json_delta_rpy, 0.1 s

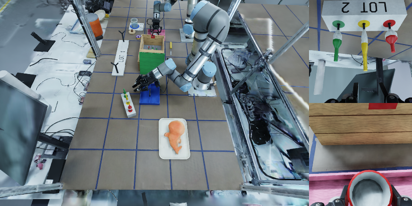R 426 -294 40, 3 58 -81, 100 -4 1, 58. L 576 578 224, 81 32 -49, -37 93 0, 33. Camera 455 1131 1014, -2 -48 -87, -100 -1 3

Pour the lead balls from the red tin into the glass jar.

{"right": {"position": {"x": 0.3, "y": 0.1, "z": -0.7}, "grip": 0.22}, "left": {"grip": 0.38}}
